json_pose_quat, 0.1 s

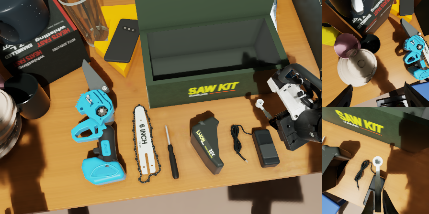R 265 -221 126, 47 30 -83, 51 -86 -2, 12. L 253 373 295, 45 -10 -89, -21 -98 1, 74. Camera -1 -1 711, 45 4 -89, 3 -100 -4
{"right": {"position": [0.265, -0.221, 0.126], "rotation": [0.086, -0.922, -0.253, -0.280], "gripper": 0.012}, "left": {"position": [0.253, 0.373, 0.295], "rotation": [0.029, 0.967, -0.099, 0.234], "gripper": 0.074}}

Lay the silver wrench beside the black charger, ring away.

{"right": {"position": [0.254, -0.255, 0.113], "rotation": [0.052, -0.941, -0.171, -0.288], "gripper": 0.007}, "left": {"rotation": [0.030, 0.967, -0.100, 0.234]}}
